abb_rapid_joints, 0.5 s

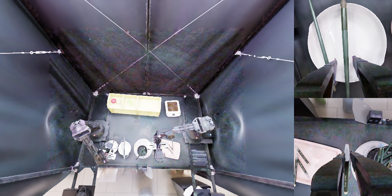R joints 12 5 2 32 78 -88, -195 -96 225, -54 -2 -84, -8 100 2, 5. L joints -61 7 39 13 68 -143, -173 324 41, 45 1 -89, -25 -96 -13, 22. Camera -216 3 1248, 44 -1 -90, 2 -100 2
T_ROB_R: MoveAbsJ [11.7,5.3,1.7,32.5,78.1,-88.0], vmax, fine, tool0;
T_ROB_R: g_MoveTo 5.2;
T_ROB_L: MoveAbsJ [-60.6,6.7,38.8,13.3,68.3,-142.7], vmax, fine, tool0;
T_ROB_L: g_MoveTo 22.3;

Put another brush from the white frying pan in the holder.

T_ROB_R: MoveAbsJ [2.4,19.2,-11.3,55.9,83.5,-96.7], vmax, fine, tool0;
T_ROB_R: g_MoveTo 0.0;
T_ROB_L: MoveAbsJ [-60.6,6.7,38.9,13.3,68.0,-142.7], vmax, fine, tool0;
T_ROB_L: g_MoveTo 0.0;
